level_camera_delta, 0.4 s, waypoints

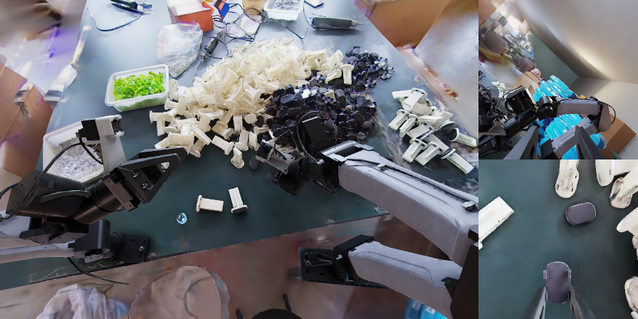R 85 567 254, -40 88 24, 49 -2 87, 27. L -117 290 169, 88 -33 33, 3 -67 -74, 39. Camera 628, -4 87 49, 100 5 0

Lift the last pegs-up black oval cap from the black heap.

R484436481487496539495 L513534505500500501500
